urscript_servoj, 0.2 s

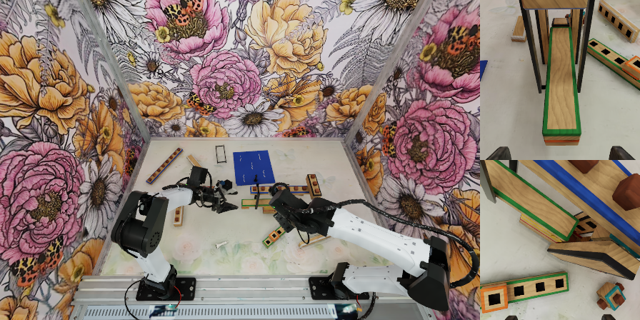R joints 55 71 60 -56 25 11, 217 -123 161, 55 3 -84, 53 -79 32, 55. L joints -16 99 50 -7 60 53, 300 65 99, 2 -91 -41, -100 -2 -1, 64. Camera -124 54 866, 64 -1 -77, -1 -100 1
servoj([0.9566, 1.2414, 1.0400, -0.9798, 0.4445, 0.1956]) # right
rq_move(103) # right
servoj([-0.2814, 1.7261, 0.8751, -0.1296, 1.0497, 0.9241]) # left
rq_move(78) # left

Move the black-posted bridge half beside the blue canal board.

servoj([1.1002, 1.0834, 0.7254, -0.6349, 0.7872, 0.6665]) # right
servoj([-0.2814, 1.7261, 0.8751, -0.1274, 1.0497, 0.9241]) # left
rq_move(77) # left
